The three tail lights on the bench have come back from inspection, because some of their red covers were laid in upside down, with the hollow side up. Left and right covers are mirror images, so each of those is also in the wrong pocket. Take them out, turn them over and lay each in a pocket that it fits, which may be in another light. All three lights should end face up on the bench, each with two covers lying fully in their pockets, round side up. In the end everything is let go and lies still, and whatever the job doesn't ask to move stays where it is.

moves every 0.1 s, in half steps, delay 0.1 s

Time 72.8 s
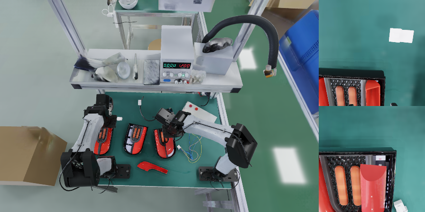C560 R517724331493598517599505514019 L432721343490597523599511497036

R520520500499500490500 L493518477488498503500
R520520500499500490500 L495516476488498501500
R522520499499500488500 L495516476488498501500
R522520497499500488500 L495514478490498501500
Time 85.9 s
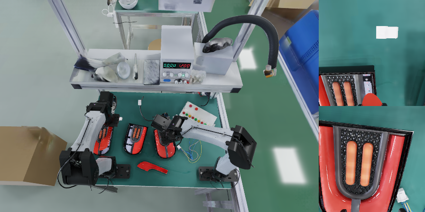C560 R515722321496599516595498531049 L439715343491598520598512485019

R501488445497462488500 L565482488486526500500
R499488456497470490500 L556490493488522499500
R496490452497468492500 L560494495490520499500
R496494450497464490500 L568498494490520497500
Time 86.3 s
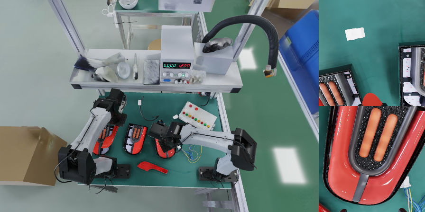C560 R514721314498599515589495546049 L447712342494598517595511472018

R497494462499472492500 L558498495492516497500
R496496454499468492500 L562498494493516495500
R496498452499466492500 L567498492493516495500
R495500446499462492500 L581494486493520493500
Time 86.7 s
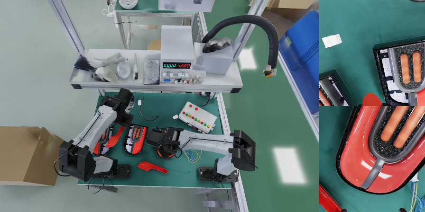C560 R512721306498599514578492563049 L458711341498599514591508460018

R497502442497460492500 L584492481491520493500
R504502447497462492500 L574488477491516493500
R508504449497464490500 L568484476489516495500
R510504452497466490500 L559484475489514495500
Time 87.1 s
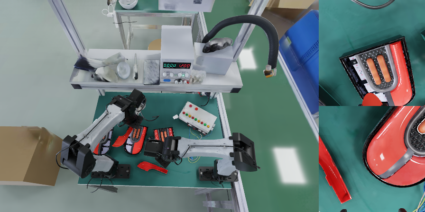C560 R509721298497599514564491576049 L470709338503599512586503449018

R514508454497468488500 L555484473490514497500
R517510458497470488500 L547486472492514497500
R517512460497472488500 L545484474492512499500
R518516464497474490500 L539486477492512499500
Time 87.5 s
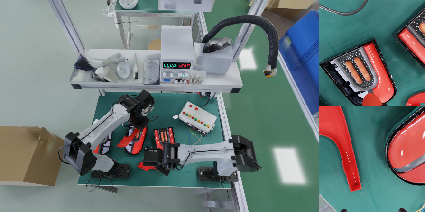C560 R509721291496599513549490586049 L478706335507599509581500441018

R518518466497476490500 L538488481492510499500
R517530472497482490500 L534494484494510499500
R511536478497486492500 L531496486494508501500
R506532487495492495500 L523500489494506501500
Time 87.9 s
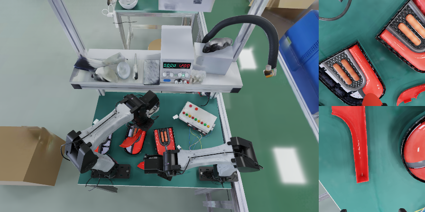C560 R511725286499599513537488592049 L485703332509599507576497436018

R503532494496496497500 L519500494
R501532496 L515502494496502500500
R503536496 L515502494
R503530496495500495500 L514504496
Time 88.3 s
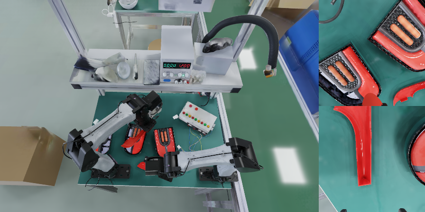C560 R511727286497599513535488593049 L487703331510599506575497434018

R503528496497500494500 L514504498498502500500
R505530495497502494500 L514502498
R507532495497502492500 L514502498
R507532495497502492500 L512502501
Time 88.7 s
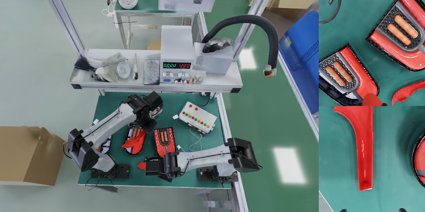C560 R511729286497599513535489593049 L487703331510599506575496434018

R507530495497502492500 L510504501
R507526495497502494500 L510504501
R508522497497502494500 L508504501
R508518497497502494500 L510504501
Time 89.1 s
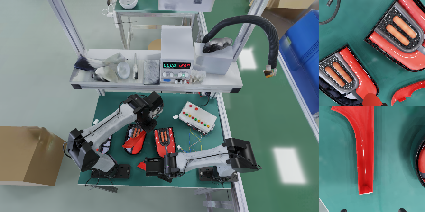C560 R511731286497599513535489593049 L488702330510599506575496434018

R508516497497502492500 L508504501
R510516497497502492500 L508504501
R510516497497502492500 L508504501
R510516497497502492500 L508504501
R510516497497502492500 L508504501
